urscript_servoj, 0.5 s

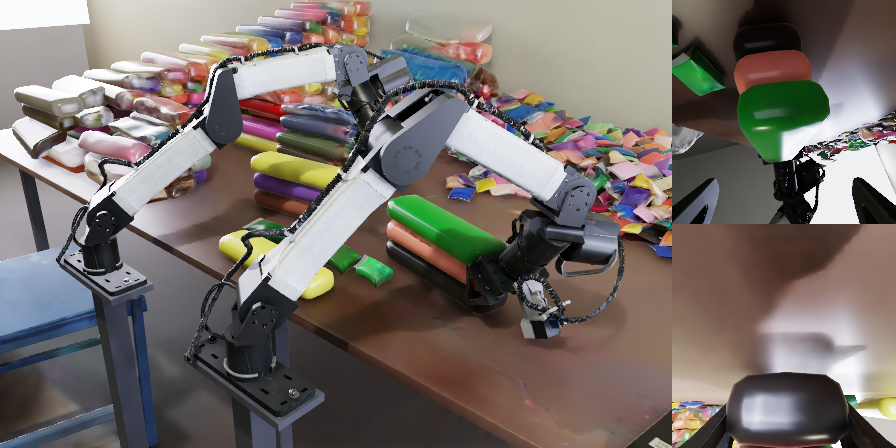R joints -34 133 102 -73 -33 67, 376 -357 30, 15 56 -81, -97 26 0, 69. L joints -28 145 153 -78 36 -108, 429 -131 164, -3 -65 -76, 96 -24 16, 94. Camera -413 -786 529, 66 64 -40, 70 -72 0
servoj([-0.5933, 2.3132, 1.7820, -1.2693, -0.5808, 1.1684]) # right
rq_move(67) # right
servoj([-0.4970, 2.5269, 2.6641, -1.3539, 0.6207, -1.8788]) # left
rq_move(0) # left

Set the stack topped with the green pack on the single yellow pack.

servoj([-0.6133, 2.3305, 1.8089, -1.3087, -0.5825, 1.1337]) # right
rq_move(133) # right
